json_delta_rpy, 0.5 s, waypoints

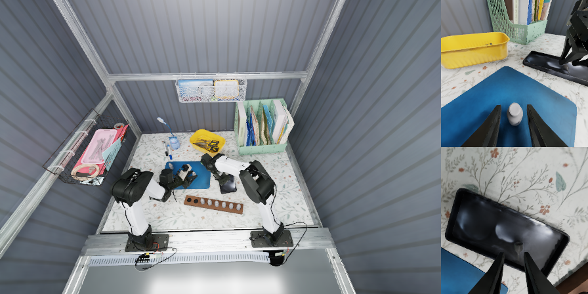R 318 -85 39, 19 -24 -95, -85 -52 -4, 30. L 358 105 35, 60 -72 -34, -77 -63 -1, 41. Camera -130 -60 892, 63 -1 -77, -3 -100 -1

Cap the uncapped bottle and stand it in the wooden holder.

{"right": {"position": {"x": -5.5, "y": -5.2, "z": -22.2}, "rotation": {"roll": -1.7, "pitch": 2.3, "yaw": 0.0}, "grip": 0.33}, "left": {"position": {"x": -4.2, "y": 2.9, "z": -5.4}, "rotation": {"roll": 0.0, "pitch": 1.1, "yaw": 0.5}}}
